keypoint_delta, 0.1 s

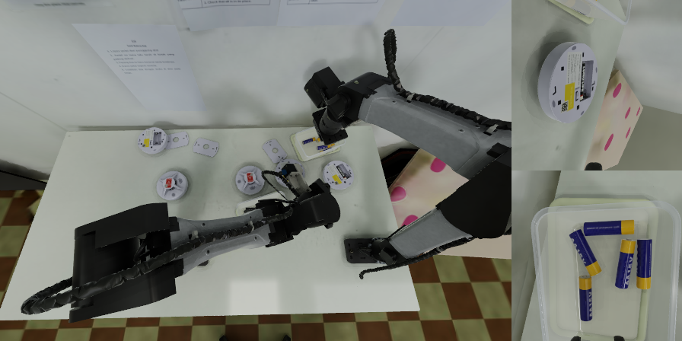R 225 521 313, 18 95 26, 34 19 -92, 20. L 205 507 132, 68 48 56, 39 -88 28, 0. Camera 627, 1 94 34, 100 -1 0

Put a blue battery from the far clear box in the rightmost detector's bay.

R495505502494488527496499521 L500500500
